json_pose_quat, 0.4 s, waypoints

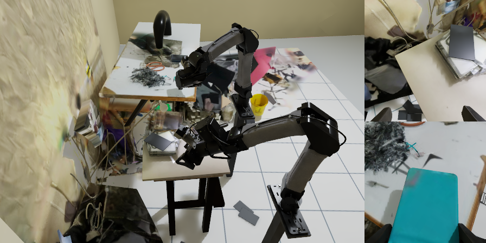R 323 -311 177, 28 -71 -65, -95 -30 -9, 72. L 372 115 134, 66 -40 -64, -50 -86 2, 79. Camera 440 771 882, -7 -75 -66, -100 10 0
{"right": {"position": [0.323, -0.311, 0.177], "rotation": [0.217, 0.720, -0.551, 0.361], "gripper": 0.072}, "left": {"position": [0.372, 0.115, 0.134], "rotation": [0.118, 0.874, -0.232, 0.410], "gripper": 0.079}}

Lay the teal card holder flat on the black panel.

{"right": {"position": [0.296, -0.198, 0.165], "rotation": [0.174, 0.825, -0.358, 0.401], "gripper": 0.054}, "left": {"position": [0.309, 0.222, 0.159], "rotation": [0.085, 0.904, -0.196, 0.369], "gripper": 0.081}}
